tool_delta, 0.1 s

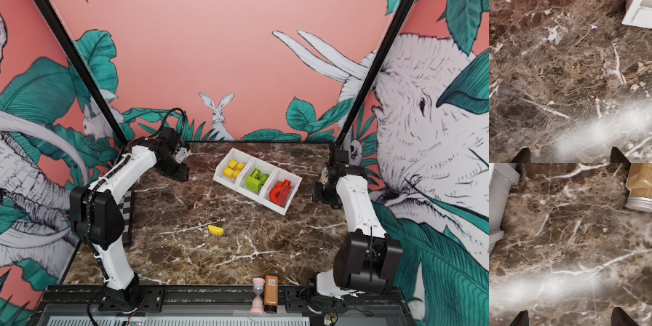R 295 724 416, 5 97 23, 98 -1 -18, 55. L -250 730 522, 11 97 24, 93 -1 -36, 54. Camera 887, 1 77 63, 100 -1 0

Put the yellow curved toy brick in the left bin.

R500500500500500500499 L481468495505496503501
